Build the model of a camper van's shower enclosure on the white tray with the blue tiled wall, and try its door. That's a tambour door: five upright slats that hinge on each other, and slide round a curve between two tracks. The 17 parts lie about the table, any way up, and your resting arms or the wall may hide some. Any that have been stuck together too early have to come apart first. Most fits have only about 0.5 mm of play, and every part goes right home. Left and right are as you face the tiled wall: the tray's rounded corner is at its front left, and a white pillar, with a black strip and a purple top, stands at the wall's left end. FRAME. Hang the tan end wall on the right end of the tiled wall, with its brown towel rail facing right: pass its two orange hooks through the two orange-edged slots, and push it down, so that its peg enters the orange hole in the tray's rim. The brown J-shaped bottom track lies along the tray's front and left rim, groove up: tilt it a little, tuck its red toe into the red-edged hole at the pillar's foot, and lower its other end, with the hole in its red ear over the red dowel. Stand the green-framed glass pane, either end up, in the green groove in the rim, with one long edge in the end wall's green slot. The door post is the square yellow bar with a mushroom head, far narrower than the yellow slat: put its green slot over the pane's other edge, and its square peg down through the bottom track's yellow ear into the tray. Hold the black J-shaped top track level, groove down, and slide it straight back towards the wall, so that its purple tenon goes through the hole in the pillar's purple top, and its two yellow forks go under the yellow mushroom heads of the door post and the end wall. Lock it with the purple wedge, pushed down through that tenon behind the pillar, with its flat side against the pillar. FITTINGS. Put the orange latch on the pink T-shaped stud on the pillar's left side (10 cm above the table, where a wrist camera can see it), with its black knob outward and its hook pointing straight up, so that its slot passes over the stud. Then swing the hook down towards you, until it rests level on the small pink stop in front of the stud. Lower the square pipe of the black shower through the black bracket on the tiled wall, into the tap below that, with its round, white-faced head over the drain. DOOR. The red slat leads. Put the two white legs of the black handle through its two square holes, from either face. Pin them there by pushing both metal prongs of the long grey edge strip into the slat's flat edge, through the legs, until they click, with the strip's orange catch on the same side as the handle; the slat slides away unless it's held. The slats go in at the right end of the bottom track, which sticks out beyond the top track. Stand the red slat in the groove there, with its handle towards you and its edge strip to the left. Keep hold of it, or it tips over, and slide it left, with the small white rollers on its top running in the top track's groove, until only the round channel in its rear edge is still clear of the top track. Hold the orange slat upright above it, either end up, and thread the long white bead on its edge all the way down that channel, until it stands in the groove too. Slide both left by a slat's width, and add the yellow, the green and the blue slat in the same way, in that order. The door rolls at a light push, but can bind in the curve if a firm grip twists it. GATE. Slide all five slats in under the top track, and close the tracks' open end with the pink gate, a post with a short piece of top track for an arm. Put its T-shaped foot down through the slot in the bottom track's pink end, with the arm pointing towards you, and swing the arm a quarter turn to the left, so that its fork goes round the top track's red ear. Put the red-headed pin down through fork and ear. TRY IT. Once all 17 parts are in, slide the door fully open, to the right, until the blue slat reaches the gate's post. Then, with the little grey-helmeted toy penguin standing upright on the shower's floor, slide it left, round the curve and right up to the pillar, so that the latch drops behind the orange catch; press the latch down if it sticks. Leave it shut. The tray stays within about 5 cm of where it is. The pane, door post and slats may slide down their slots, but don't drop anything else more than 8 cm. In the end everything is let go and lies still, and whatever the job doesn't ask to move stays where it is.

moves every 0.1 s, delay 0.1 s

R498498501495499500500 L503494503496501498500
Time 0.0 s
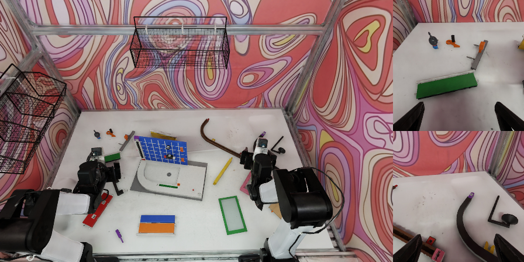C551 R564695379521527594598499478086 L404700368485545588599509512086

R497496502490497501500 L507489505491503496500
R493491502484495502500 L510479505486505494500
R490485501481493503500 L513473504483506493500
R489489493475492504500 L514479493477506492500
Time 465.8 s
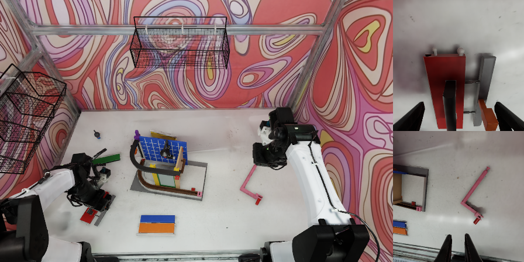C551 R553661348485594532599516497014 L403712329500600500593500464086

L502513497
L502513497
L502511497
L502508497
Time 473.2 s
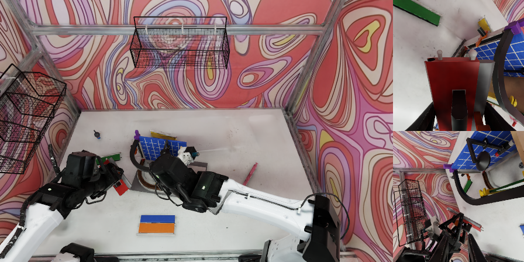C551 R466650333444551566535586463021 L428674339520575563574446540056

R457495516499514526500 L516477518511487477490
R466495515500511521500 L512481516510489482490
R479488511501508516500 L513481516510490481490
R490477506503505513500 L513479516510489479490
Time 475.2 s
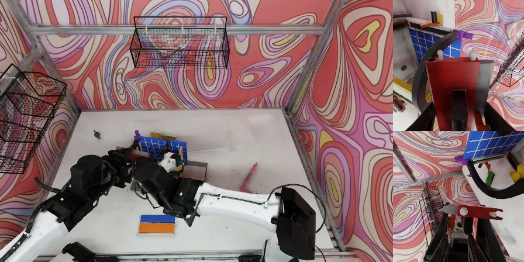C551 R454650337442538573509591460021 L444659348538538584499409542056

L501492508506498496490
L501494507505498497490
L501494507506499497490
L501494506505499498490
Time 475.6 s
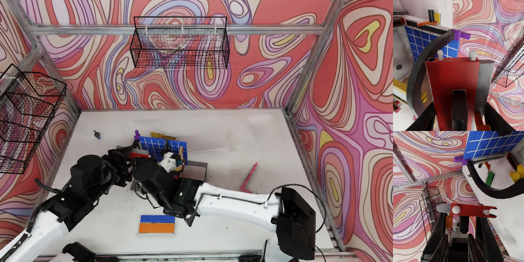C551 R454650337442538573509591460021 L444659349537537585497409541056

L501492505505499498490
L501490504504499498490
L501492503503500498490
L501496501
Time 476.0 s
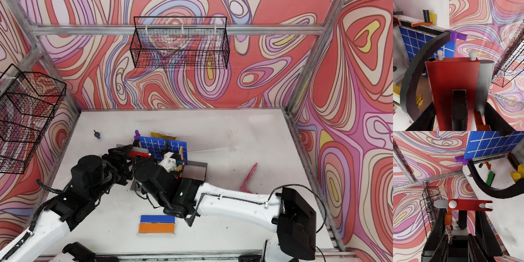C551 R454650337442537573508591460021 L444658350537533587495408538056

hold
hold
hold
hold
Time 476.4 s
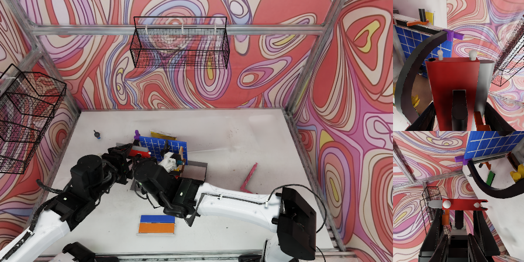C551 R454650337442537572508591460021 L444657350537533587495407537056

R497504506
R495505511499500500500
R493506514
R493507514
R491512512
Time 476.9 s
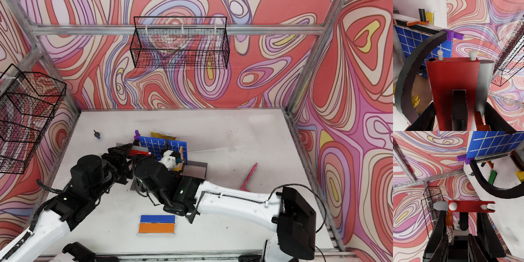C551 R454648339441537572507591459021 L444657350537533587495407537056

R490514510
R490514513
R491514514
R491511513
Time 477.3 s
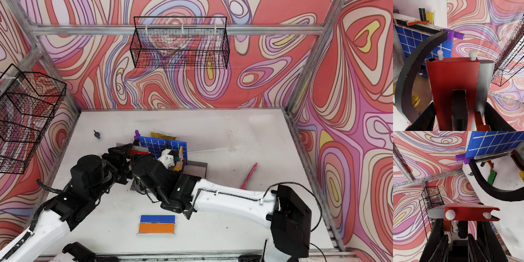C551 R452651341441538571509591459021 L444657350538533587495407537056

R491509513
R492507510
R493507508
R495506507
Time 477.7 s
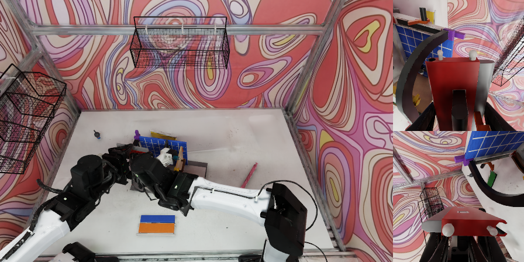C551 R451651342441539571509591459021 L444657350538533587495407538056

R495506506
R495506507
R495506507
R496505506
R498503503
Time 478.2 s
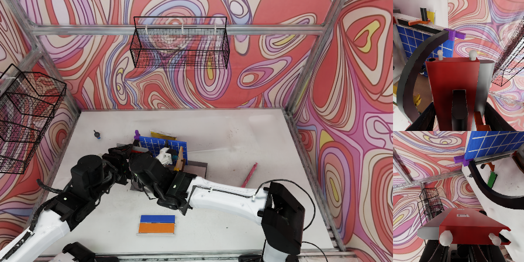C551 R450653344442539572509591459021 L444658350538533586495408538056

hold
hold
hold
R499499500500500501478
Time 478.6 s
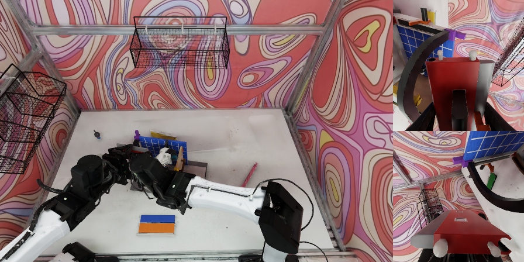C551 R450653344442539572509591459016 L444657350537533587495408538056

R499499500500500501478
R500498500500500501490
R500499500500500501490
R500499500500500501490
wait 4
L500500500500500501514
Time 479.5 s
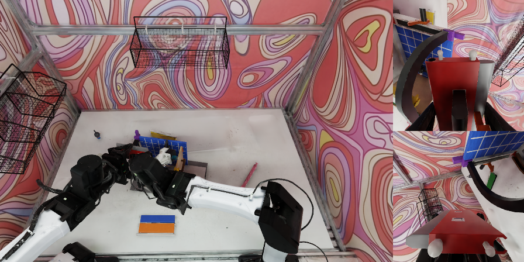C551 R450653344442539572509591458011 L444657350537533587494407537056

L500501500500500501509
L500500500500500501508
hold
R502502500
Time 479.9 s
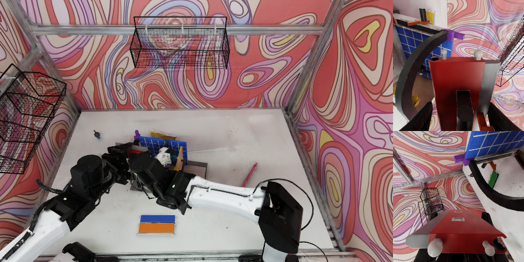C551 R449652344441537572508591459011 L444657350537533587495407537065

R502502500
R502502500
R501502500 L496499492
R501502499 L493497486
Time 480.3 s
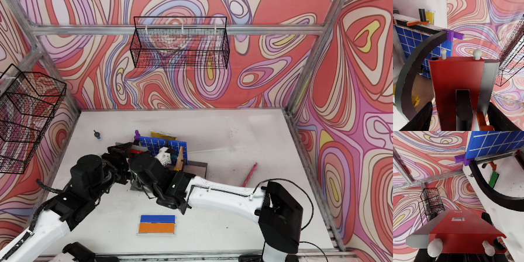C551 R449652344441537572508591459011 L444657349537533587495407537065

R501502499 L493496485
R501502499 L494499486
R501502499 L495504488
R501502500 L495505489497500501500
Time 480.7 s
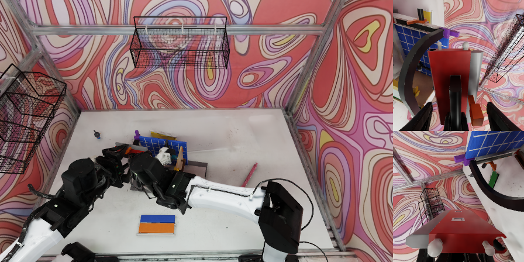C551 R449652344441537572508591459011 L442654345538531587494407536065

R501502500 L495504490
R501502500 L495504492
L496504492
L496503492
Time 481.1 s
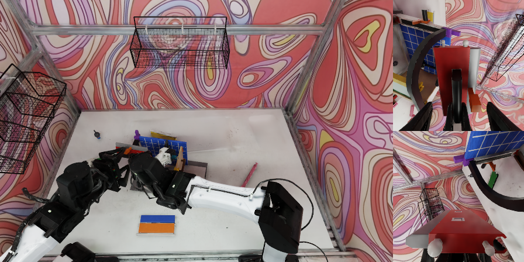C551 R449653344441538572508591459011 L441653342538531587495407536065

L497503493
L498503496
L498503499
L498502500
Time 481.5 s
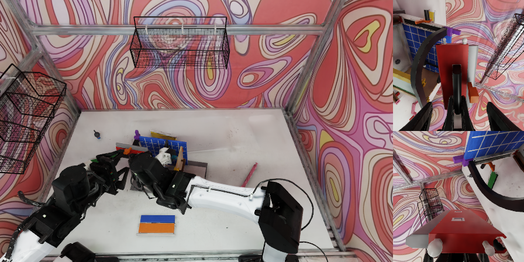C551 R450653344441538571508591458011 L440652340539531587495407535065

L499503501
L499503501
L499502501
L499502501
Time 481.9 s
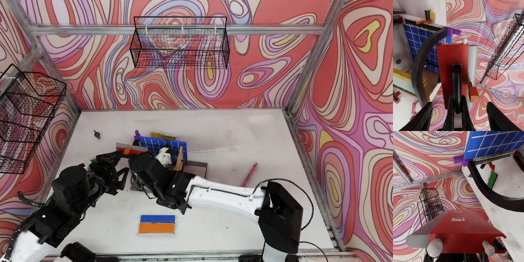C551 R450653344441538571508591458011 L440653340539531587495407536065

L499502501
hold
hold
hold
hold
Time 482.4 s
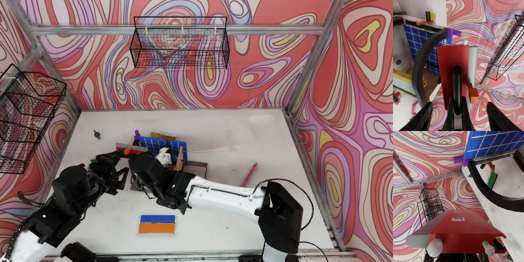C551 R450653344441538571508591458011 L440653340538531587494407536065

R504501491500498495490 L492511494498498502500
R508501483500495490490 L484521487496496504500
R513502476499492486490 L483535481493498508500
R517498473500491484490 L486547479490501511500
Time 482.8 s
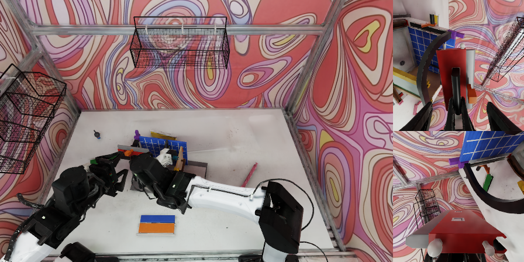C551 R452655342444545570517589457011 L437657336536534587496408538065

R515496471500490485490 L490547482490503512500
R518500468500488482490 L499550484490509515500
R521505467499487479490 L507548482491514516500
R525509468499487476490 L514543482494519516500
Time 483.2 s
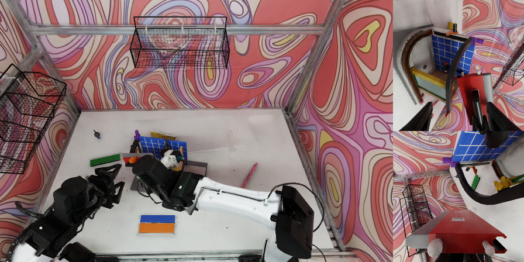C551 R458655335446555564536584458011 L436669332536546581509412546065

R527512470500487475490 L519539481495523515500
R528515475500488474490 L522535481497525514500
R528517478501488474490 L524533480498526513500
R529518480500488474490 L524533479499527512500
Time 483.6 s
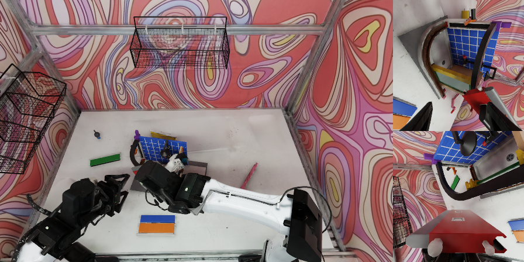C551 R465660330455567559556573461011 L440676329544553573527415546065

R529517480500488474490 L524531479500528511500
R529517480499488475490 L524528479501528510500
R529517480499487475490 L525525479502528508500
R530518481498487475490 L525523479504529507500
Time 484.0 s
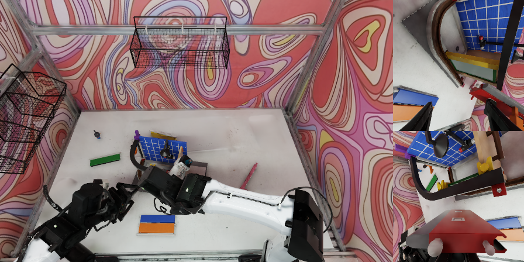C551 R473668326469578554578554467011 L447686323555561558548421538065

R530519481498487474490 L524522479505528506500
R532520483497487474490 L523520477506529505500
R533522485496488473490 L523519476506529504500
R535524487495488472490 L517513483505521502500
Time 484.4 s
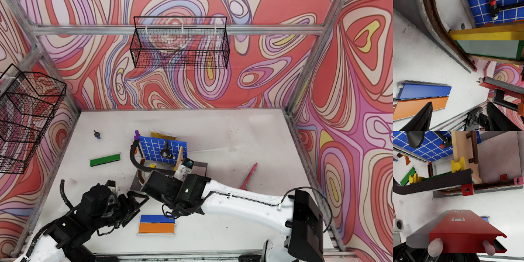C551 R480672323479584550589537474011 L452691319562563546559423525065

R536527489494489471490 L511507489504514500500
R537530497495490470490 L507502494503509499500
R537530504496492471490 L505501496503506499500
R532523506497495476490 L504502495502505499500
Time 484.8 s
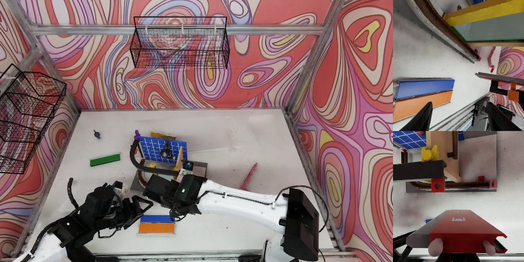C551 R487680323497590544597512481011 L454693317566562542562423517065

R525516512500498482490 L503503496501504499500
R517509516503499487490 L502502496501503499500
R514505520505500489490 L501501498
R511504519506501491490 L501499499
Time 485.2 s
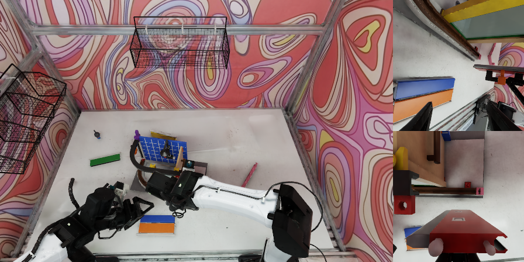C551 R491683326504590544598504482011 L455693316567562540562423515065

R508503517506500492490
R505501515506500494490
R505501514505500494490
R505501513505501494490
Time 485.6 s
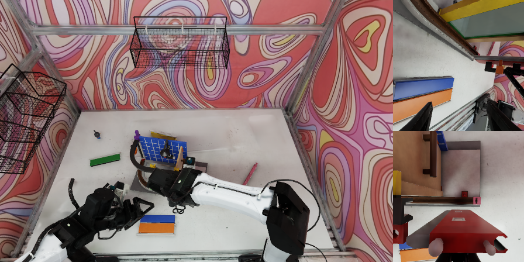C551 R491684330507588547598502481011 L455693316568561540562422514065

R506501513505501494490
R505501513505501495490
R505500510504500495490
R505500507503500495490
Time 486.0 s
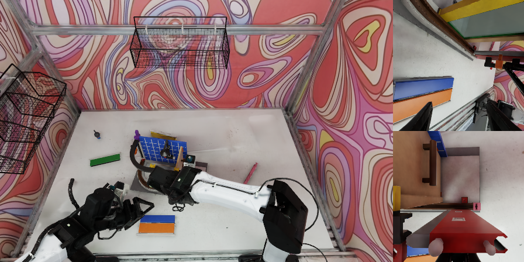C551 R491684333508587549598503480011 L455693316568561540562422514065

R505500504502500495490
R505501503502500495490
R505501503502500495490
R505501503502500495490
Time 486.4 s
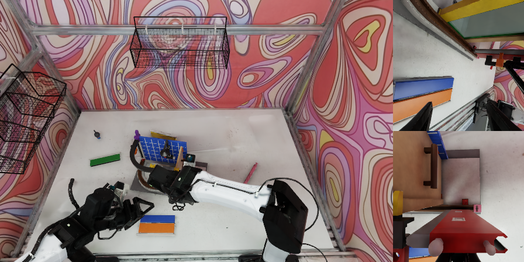C551 R492684333509586550598502480011 L455693316568561540562422514065

R504501503501500495490
R504499501501500496490
R503498501
R501496500
